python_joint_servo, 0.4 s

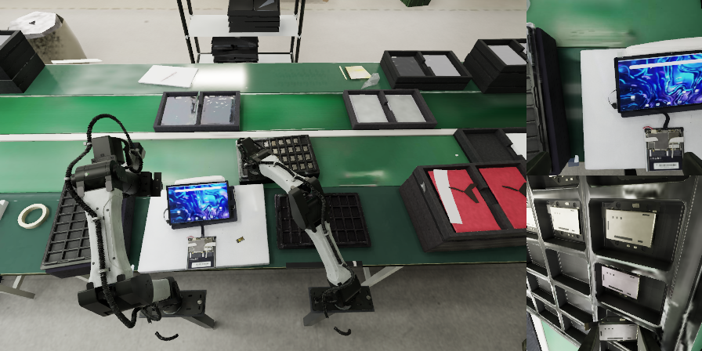R joints 33 141 121 -44 13 114, 510 5 49, 49 5 -87, -87 -9 -49, 28. L joints 14 78 98 -84 5 12, 275 332 306, 45 1 -89, 0 -100 -1, 94. Camera -146 -5 990, 55 -2 -83, -3 -100 1
right.servo_j([0.578, 2.464, 2.117, -0.760, 0.230, 1.991])
right.gripper.move(0.028)
left.servo_j([0.237, 1.355, 1.705, -1.464, 0.089, 0.217])
left.gripper.move(0.094)

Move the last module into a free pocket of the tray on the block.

right.servo_j([0.578, 2.497, 2.106, -0.772, 0.225, 1.986])
right.gripper.move(0.023)
